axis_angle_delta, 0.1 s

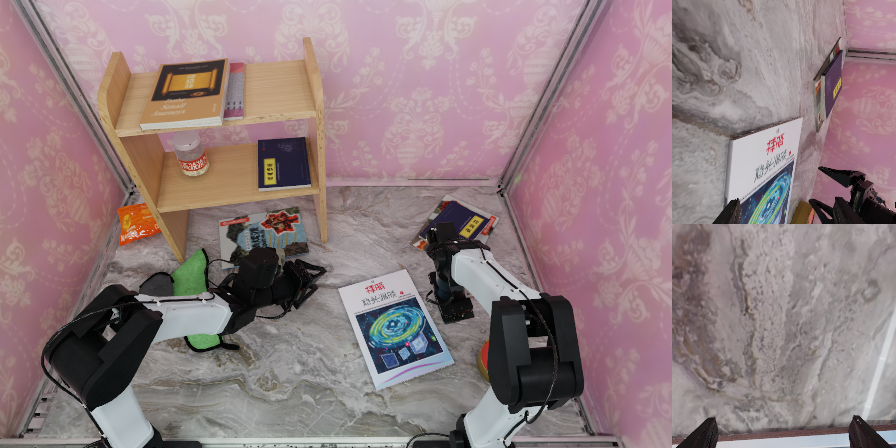R 307 -320 55, 12 -23 -97, -98 -17 -8, 70. L 353 -13 92, 50 -72 -48, 28 -38 88, 53. Camera -121 -53 877, 63 0 -78, 0 -100 0

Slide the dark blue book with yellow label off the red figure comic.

right position: 3.7 -0.9 0.1; rotation: -0.11 -0.51 -0.86 5.3; gripper: 6.3
left position: 0.0 0.0 0.0; gripper: 5.3
